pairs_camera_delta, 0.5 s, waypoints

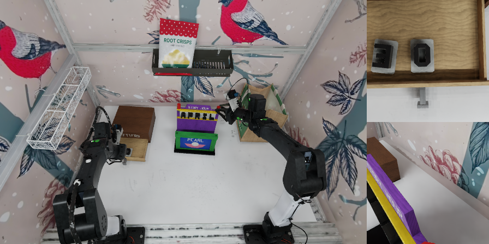R 175 -64 917, -74 -27 62, 64 -58 50, 32. L -293 140 883, 3 22 97, 100 6 -5, 40. Camera 919, 2 -63 -78

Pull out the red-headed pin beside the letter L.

R: position x=+0 y=+0 z=+0 grip=+1 | L: position x=-2 y=-8 z=+0 rotation rx=+0.2 ry=-1.2 rz=+0.3 grip=+1
